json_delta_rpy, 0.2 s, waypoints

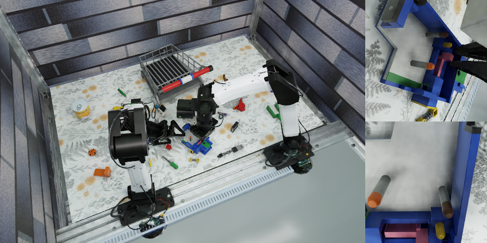R 163 5 46, -2 -2 -100, 43 -90 1, 16. L 193 115 70, -24 -75 -61, -37 -51 77, 93. Camera -344 303 955, 55 -22 -81, -38 -92 0

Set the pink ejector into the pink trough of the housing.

{"right": {"position": {"x": 3.9, "y": 4.5, "z": 4.2}, "rotation": {"roll": 1.2, "pitch": -1.1, "yaw": -0.1}, "grip": 0.18}, "left": {"position": {"x": -0.1, "y": 0.1, "z": 0.0}, "grip": 1.00}}
